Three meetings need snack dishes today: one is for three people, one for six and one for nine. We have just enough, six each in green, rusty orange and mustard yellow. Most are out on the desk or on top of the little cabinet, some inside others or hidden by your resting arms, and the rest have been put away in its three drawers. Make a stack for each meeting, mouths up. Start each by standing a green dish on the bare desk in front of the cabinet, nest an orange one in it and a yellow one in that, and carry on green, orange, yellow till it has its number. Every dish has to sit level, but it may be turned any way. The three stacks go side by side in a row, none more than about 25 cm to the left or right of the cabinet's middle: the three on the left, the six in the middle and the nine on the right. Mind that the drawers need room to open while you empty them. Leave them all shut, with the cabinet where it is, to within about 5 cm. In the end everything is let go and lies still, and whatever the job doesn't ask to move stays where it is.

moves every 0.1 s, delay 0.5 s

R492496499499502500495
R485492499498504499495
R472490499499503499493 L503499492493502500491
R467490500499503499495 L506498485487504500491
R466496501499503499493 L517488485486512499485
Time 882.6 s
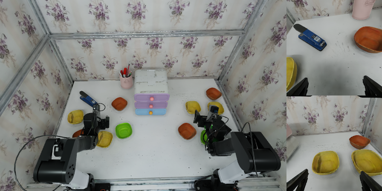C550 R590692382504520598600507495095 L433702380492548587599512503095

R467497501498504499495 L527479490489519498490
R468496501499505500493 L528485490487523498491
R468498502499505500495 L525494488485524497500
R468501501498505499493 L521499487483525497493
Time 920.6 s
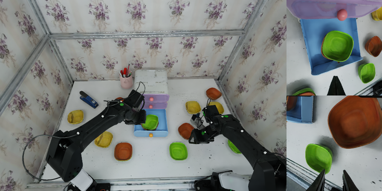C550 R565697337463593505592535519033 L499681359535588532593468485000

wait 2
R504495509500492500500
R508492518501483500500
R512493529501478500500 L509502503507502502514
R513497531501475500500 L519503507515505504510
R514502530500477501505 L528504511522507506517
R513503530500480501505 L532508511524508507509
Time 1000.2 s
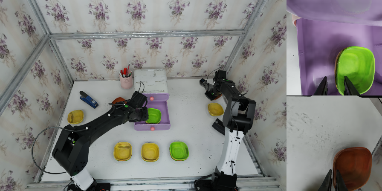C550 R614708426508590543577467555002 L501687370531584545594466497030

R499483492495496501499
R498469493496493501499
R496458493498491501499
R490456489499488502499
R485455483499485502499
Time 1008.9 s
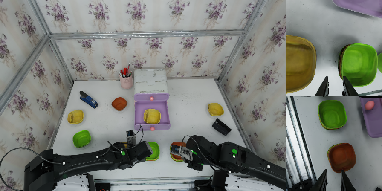C550 R546679317465587533531477592026 L493696324517587547596476510026

R487483531491524512500 L460487518503500513500
R485485534492524513500 L460488518503500513500
R484485538493524513500 L459490518503500513500
R484490540493524513500 L458492518502500513500
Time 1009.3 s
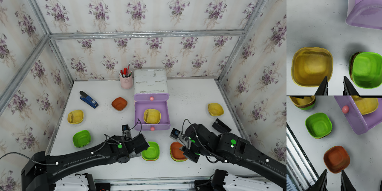C550 R544672324466587535555488582026 L482692328503588548599490513030

R484492542492524513500 L457494518502500513500
R484493543492524513500 L457496518502500514505
R484493543493524513500 L458497518503501514505
R484494542494524512500 L460497519503500513500
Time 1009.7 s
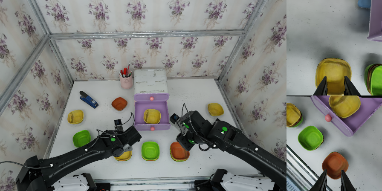C550 R541670334469588536575500566026 L470690335491586550598500517030

R485495541494523512500 L460498519503499512500
R485497541494523511500 L460499519503498512500
R487498541494522511500 L461501518503497512500
R490498529496516509500 L474499513503499509500
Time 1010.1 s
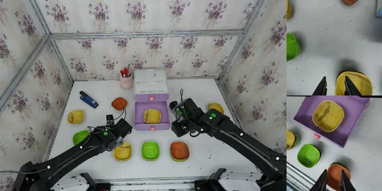C550 R537671347470588536589512544026 L457690340479584550597511522035

R492499524496514508500 L477501511502500508500
R493500521497513507500 L478503510501500507500
R492500523497512507500 L475505509501498507500
R494501519498510505500 L482503508501499506500
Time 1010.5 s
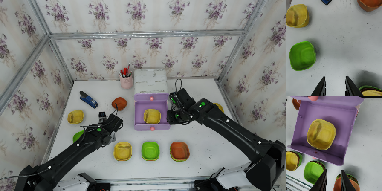C550 R533672359471589537595522522026 L444692345467580550594522527035

R496502514498508505500 L487502507501500505505
R497502511498507504500 L488502506501500505505
R497503510498507504500 L488503505500499504500
R498505510498506503500 L489503504500499504500
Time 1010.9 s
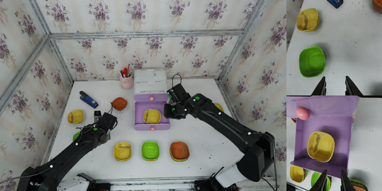C550 R531673365472588537596528508026 L436693348460578549591528530035

R498504509499506503500 L490503504500499504500
R499504509499505503500 L490503504500499504500
R499506508498505503500 L489503504500499504500
R500507507498504502500 L491501503
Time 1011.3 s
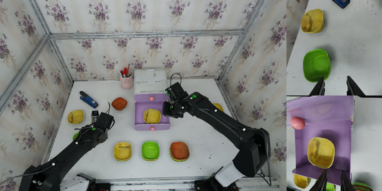C550 R530675367472589537595530500026 L433695349457576549590531531039

R500507505498503501500 L494499502
R501506504 L496498502
R501506503 L497498502
R501506503 L497498501
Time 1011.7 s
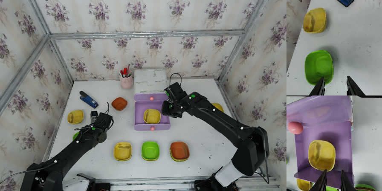C550 R529675369471588538594533495026 L430697350454575548588534532039

R501506503 L497499500
R501505502 L497499500
R501503501 L498499500
hold
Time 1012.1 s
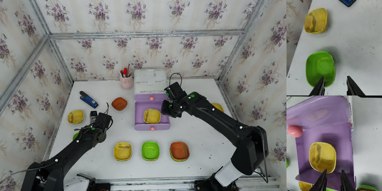C550 R529676369471588538594534493026 L429697350453574548588535532039

hold
hold
hold
R493505507505500502500
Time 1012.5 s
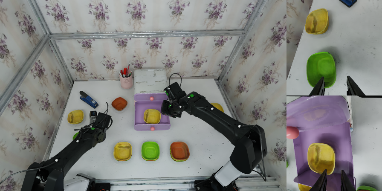C550 R529677370471588537594534492026 L429697350452574548588536532039

R485510515510501504500
R484520512509501503500
R485524508507501502500
R487525502503499500500
R490524499501499498500
R492513500500499499500
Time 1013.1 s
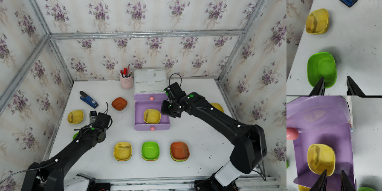C550 R528680371470587539593535492026 L428697350452574548588536532039

R493505499
R497499501501500501474
R499498502501501501474
R499499501501500501490
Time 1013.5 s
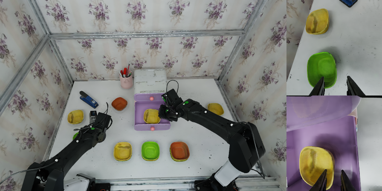C550 R526689371470587539593536493026 L428697350452574548588536532039

R499499500
hold
hold
R505491492497500497498
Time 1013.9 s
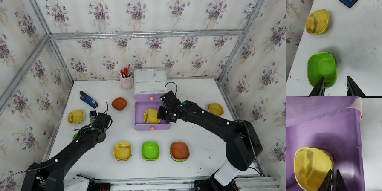C550 R525691372470587539593536493003 L428697350452574548588536532039

R510483485493500494498
R510469484493500494498
R507456488496500496498
R504450490
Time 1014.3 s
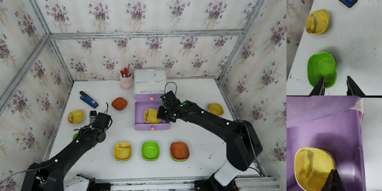C550 R525691372469587540593536493003 L428697350452574548588536532039

R503449488499498499498
R503448488501497500498
R504448488503496502498
R512458478502495501498
R519466468502494501498
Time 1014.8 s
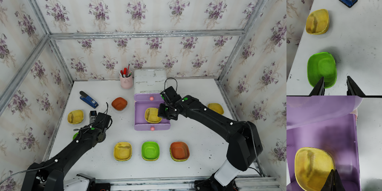C550 R526681370472589536594533491003 L428697350452574548588536532039

R526475460501494500498
R529484457500495499498
R530492458499495499498
R528495461499495499498
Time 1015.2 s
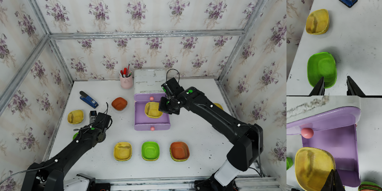C550 R526668369471588537594534493003 L428697350452574548588536532039

R527498462500494499498
R525499463501494500498
R525505464502494500498
R524509466502494500498
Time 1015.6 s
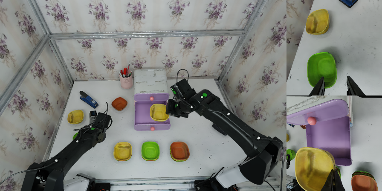C550 R534662358468587537594535497003 L428697350452574548588536532039

R523515469501494499498
R521519471501495499498
R519524474500495499498
R517527476501495500498
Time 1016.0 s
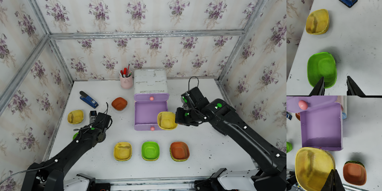C550 R542663347467587536593536500003 L428697350452574548588536532039

R510516486502496501498
R506514490503496501498
R503512493503496502498
R505515492502496501498
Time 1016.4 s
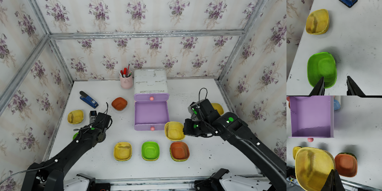C550 R550671337467589533594534503003 L428697350452574548588536532039

R504509494502496501498
R501506496503496501498
R500505497503497502498
R501506497503497501498
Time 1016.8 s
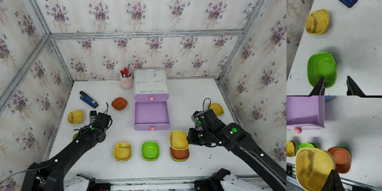C550 R554679332467589532594533504003 L428697350452574548588536532039

R501504497503497501498
R500503498503497501498
R501503498502498501498
R501504498502498501498
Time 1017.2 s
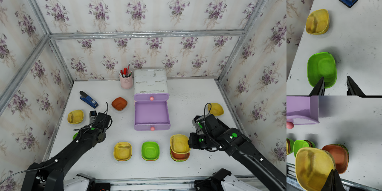C550 R556684329467589531594533505003 L428697350452574548588536532039

R501503498502498501498
R499500499502498501498
R498497500502498501498
R498496501502498501498
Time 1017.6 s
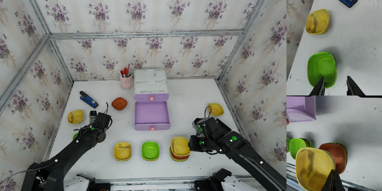C550 R557686328467589531594533506003 L428697350452574548588536532039

R498496501502498501498
R498496500502498501498
R499496500502498501498
R499497500
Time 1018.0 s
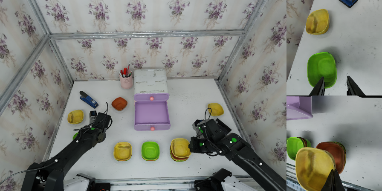C550 R558688328467589530594533506003 L428697350452574548588536532039

R499498500
hold
hold
L502508506503502498500
L503516513506503496500
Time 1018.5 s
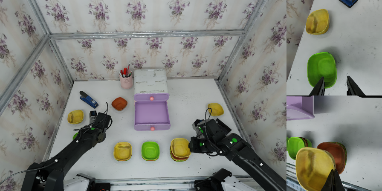C550 R557687328466589531594534508003 L428697350452574548588536532039

L500525509505503496500
L499527506503503496500
L498527500499502498500
L496526495497501499500
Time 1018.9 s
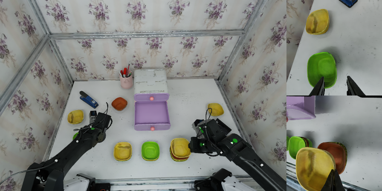C550 R557687328465588531594534509003 L428697350452574548588535532039

L498517497498500500486
L498509499499500500486
L500503503500500500466
L500502503500500500474
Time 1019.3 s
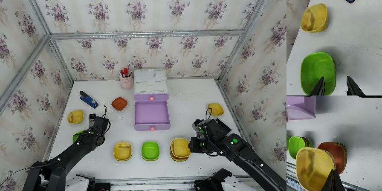C550 R557687328465588531594534509003 L426705350453573549588534533039

L500502502500501500491
L501503501
L501503501
L502503501
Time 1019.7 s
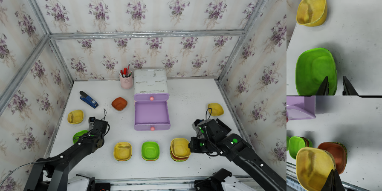C550 R557687328465588531594534509003 L425708349453574548588535533009

L502488498497506500496
L503473495494511500496
L503468494494512500496
L505458497495515500496
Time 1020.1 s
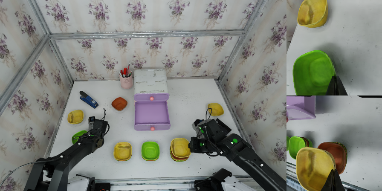C550 R557687328465588531594534509003 L425708349452573548588535533004

L506459495494518500496
L506461493493519500496
L507460493494520500496
L508461493494520499496
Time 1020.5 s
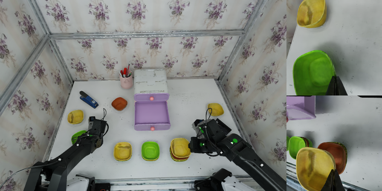C550 R557687328465588531594534509003 L425703349456575550590536527004

L510459493495520499496
L513456494497520498496
L517455493499520498496
L519456492500519498496
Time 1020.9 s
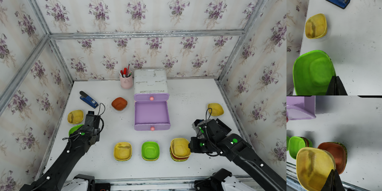C550 R557687328465588531594534509003 L425690348464576554593536512004

L524459491501518499496
L528461492502518499496
L534467491503517499496
L536471491503516498496
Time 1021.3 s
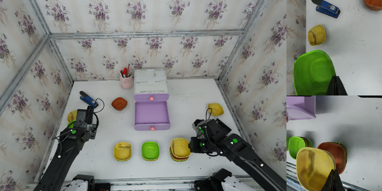C550 R557687328465588531594534509003 L428677348474577558594535495004

L540476490503516498496
L541479490504516498496
L542484489503515497496
L541487489503513497496
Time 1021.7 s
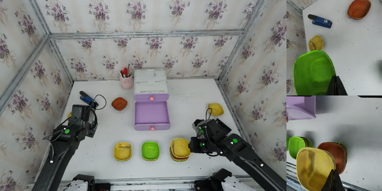C550 R557687328465588531594534509003 L435666347485576563591535480004

L540488489503511497496
L540488491503510497496
L540489491503510497496
L540488492503510497496
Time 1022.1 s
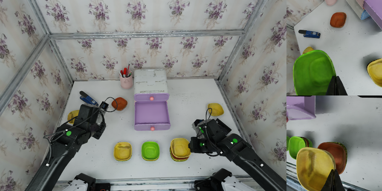C550 R557687328465588531594534509003 L449662344500576565585535460004

R500506507503499502498 L541488491503510497496
R499512514505499503498 L542487492504510496496
R502523513504500502498 L542487492504511496496
R504530508501500500498 L543486493504511495496
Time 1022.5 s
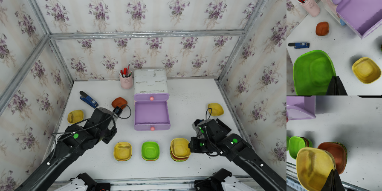C550 R557687328465588531594534509003 L464662340511576564576535446004

R504531500499499499498 L544485493504511495496
R505530496497499498498 L546485493503511494496
R503520496498498499498 L547485492503512494497
R502511498 L547485492503512494497
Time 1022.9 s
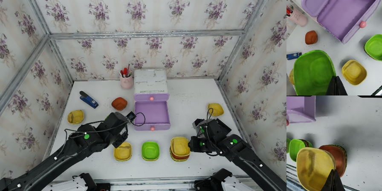C550 R558690330464587534593536508003 L478662336520577561566535433004

R500505500500499500525 L548485491503514494496
R500505499500499499525 L549485490502514494496
R501505498499499499518 L550486489502516494497
R501505497 L552486487502517493497
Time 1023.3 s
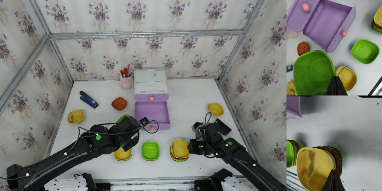C550 R559699329465588532594534507003 L491663333529577557555535425004

R507495493496498498500 L551490487501517494497
R511485489494497497500 L551492486501517494497
R513472497497498499500 L551496487501518494496
R511463507501499500500 L551498486501519493497
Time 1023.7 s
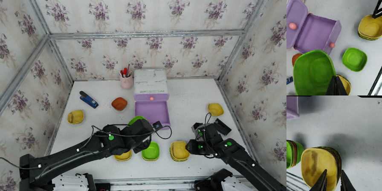C550 R559699330465588533593535507026 L504662330537576553545535418004

R517469516501503501500 L551500486501521492497
R522477520500506500500 L552501486502522491497
R527485522498508500500 L550506486502522491497
R527487522498508500500 L547511485502522492497
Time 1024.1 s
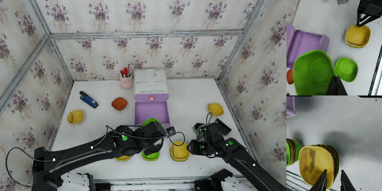C550 R561696330466589531594534507026 L518665327545577546531535412004

R517488514499504500500 L534509487501516494497
R514489512500503500500 L527512489500514496497
R513489511500502501500 L522511490500512496497
R516490513499504501500 L520514491500511497497
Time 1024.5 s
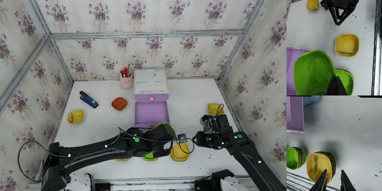C550 R569687337468587537594534499026 L530669325554575537515535408004

R512492510 L516512492499509497497
R508492507500501501500 L515509493499508497497
R506492506500501501500 L513506493499507496497
R506492506 L513505493499507496497
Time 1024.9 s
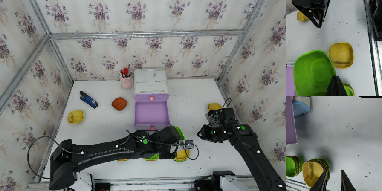C550 R575686343471588538594534492026 L538675323559575530504535406004

R505493506500502501500 L511506493499506497497
R505493506 L511506494499506498497
R505493506500502501500 L510505494499505498497
R506492507 L510506495499505498497
